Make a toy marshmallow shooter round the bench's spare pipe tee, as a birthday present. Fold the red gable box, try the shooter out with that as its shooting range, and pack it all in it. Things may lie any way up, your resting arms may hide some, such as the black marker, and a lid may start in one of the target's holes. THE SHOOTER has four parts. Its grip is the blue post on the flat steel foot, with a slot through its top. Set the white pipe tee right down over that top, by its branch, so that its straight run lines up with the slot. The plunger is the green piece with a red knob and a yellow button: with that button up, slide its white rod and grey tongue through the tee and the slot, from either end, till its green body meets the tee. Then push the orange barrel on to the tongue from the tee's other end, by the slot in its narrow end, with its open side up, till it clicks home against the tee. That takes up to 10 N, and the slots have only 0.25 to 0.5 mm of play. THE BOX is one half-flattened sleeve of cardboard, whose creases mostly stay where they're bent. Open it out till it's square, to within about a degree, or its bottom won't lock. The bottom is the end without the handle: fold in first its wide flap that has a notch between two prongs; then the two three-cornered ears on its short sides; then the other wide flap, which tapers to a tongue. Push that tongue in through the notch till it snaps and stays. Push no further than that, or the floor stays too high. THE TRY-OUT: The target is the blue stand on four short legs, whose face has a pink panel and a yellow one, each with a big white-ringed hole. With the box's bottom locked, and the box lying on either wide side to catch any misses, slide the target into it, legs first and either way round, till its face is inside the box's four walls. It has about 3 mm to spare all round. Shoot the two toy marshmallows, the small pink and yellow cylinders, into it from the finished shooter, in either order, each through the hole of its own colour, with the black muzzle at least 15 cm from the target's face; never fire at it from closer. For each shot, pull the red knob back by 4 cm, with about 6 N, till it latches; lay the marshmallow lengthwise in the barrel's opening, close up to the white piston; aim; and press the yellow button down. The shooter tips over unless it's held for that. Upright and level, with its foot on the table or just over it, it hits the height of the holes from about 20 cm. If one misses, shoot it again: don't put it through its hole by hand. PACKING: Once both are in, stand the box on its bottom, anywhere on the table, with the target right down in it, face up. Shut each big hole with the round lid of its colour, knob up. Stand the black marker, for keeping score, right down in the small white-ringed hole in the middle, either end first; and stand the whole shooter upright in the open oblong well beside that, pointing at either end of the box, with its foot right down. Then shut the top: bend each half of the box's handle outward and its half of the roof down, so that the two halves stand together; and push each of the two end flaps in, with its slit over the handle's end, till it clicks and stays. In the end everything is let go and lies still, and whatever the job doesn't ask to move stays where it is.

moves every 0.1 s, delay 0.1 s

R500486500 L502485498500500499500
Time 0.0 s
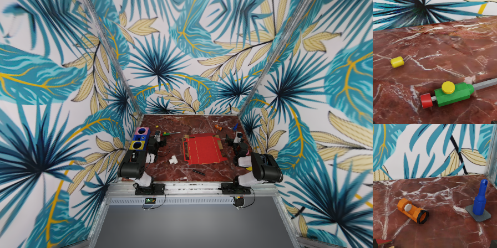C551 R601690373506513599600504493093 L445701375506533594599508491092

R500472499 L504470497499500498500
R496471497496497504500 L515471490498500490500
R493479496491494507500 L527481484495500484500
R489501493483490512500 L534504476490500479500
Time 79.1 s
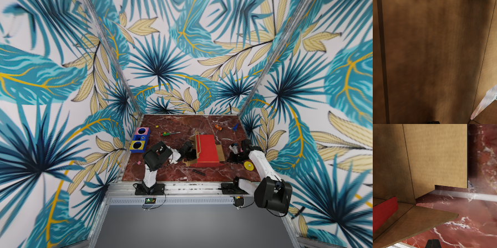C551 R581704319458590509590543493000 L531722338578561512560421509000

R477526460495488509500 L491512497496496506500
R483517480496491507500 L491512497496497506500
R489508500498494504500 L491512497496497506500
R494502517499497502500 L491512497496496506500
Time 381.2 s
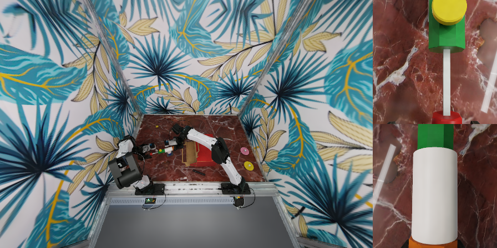C551 R477703345454587485469500595033 L432702335548586518532502405060

L503474490499504494500
L503473489498504493500
L505477490499504493500
L507479490499504493500
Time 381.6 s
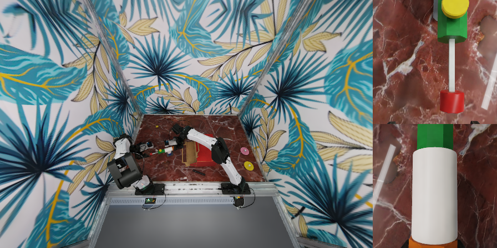C551 R477703345454587485469500595033 L429698334547586519532503405060

L508482489498504493500
L507480490499504493500
L506480492499504493500
L506480492499504493500
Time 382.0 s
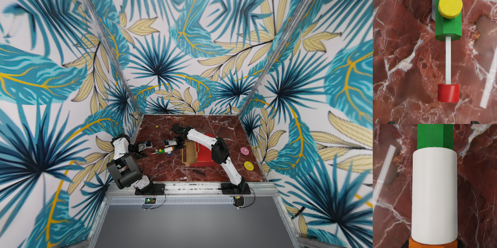C551 R476703345453587485469500595033 L428695333547586518532502405060

L507481492499504493500
L508484491499504493500
L509487492499503493500
L510489493499503493500
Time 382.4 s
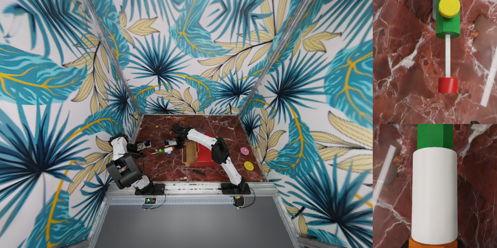C551 R476703345453587485469500595033 L426692333547587518532503405060

L510489494499503493500
L510489494499503493500
L510489494499503493500
L510489494499503493500
L510489495499503493500
L510490495499503493500
